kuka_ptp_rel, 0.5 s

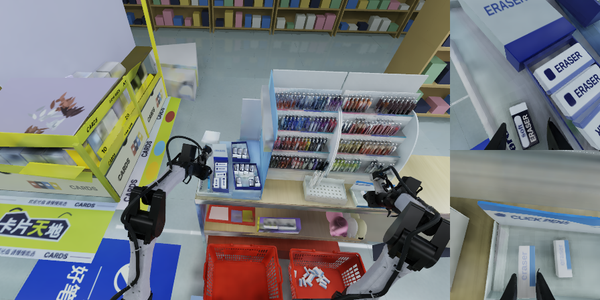R joints -42 122 84 -22 -22 -35, 423 -600 46, 61 -3 -79, -1 -100 3, 16. L joints -13 133 105 -24 19 15, 561 123 66, 50 -45 -74, -59 -80 9, 35. Camera -62 42 892, 68 -1 -74, -1 -100 0

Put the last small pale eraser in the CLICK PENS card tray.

R: PTP_REL {A1 0.06, A2 0.54, A3 -0.49, A4 1.06, A5 0.23, A6 0.29}
R: GRIP(0.8)
L: GRIP(34.1)
